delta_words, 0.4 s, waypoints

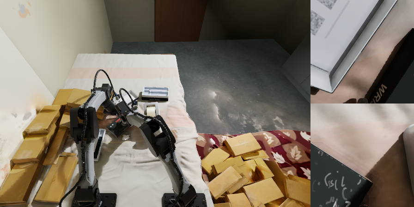R -112 834 538, 13 85 51, 99 -8 -12, 0. L -236 829 572, 28 96 7, 95 -26 -17, 0. Camera 849, 1 78 63, 100 -1 0

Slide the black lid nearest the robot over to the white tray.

R left 5 down 3 away 3 ccw 1 tipleft 2 L left 6 near 4 tipaway 1 cw 2 tipleft 2
